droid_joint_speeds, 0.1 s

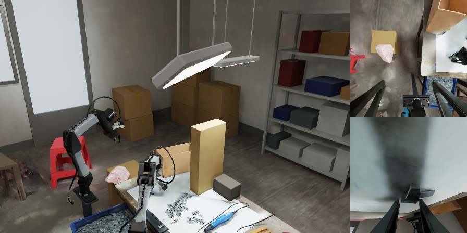R joints 42 146 128 -78 -18 93, 313 41 17, -27 17 -95, -77 -62 11, 39. L joints 12 77 97 -83 6 12, 276 354 296, 46 0 -89, -2 -100 -1, 93. Camera -526 -1172 1089, 62 70 -35, 75 -67 0

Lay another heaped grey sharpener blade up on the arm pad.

[-0.01, -0.05, -0.13, 0.08, 0.01, 0.01, 0.63, 0.00, 0.00, 0.00, 0.00, 0.00, 0.00, 0.00]
